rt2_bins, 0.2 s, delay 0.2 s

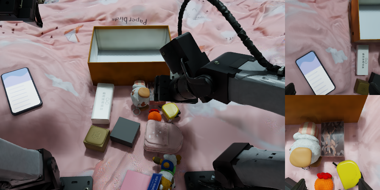R 231 -88 232, 55 17 -82, 4 -98 -18, 68. L 271 258 431, 46 -2 -89, -2 -100 1, 93. Camera -130 11 677, 62 -5 -78, -5 -100 2

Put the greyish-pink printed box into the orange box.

0 128 128 125 128 129 128 70 128 128 128 128 128 128 0
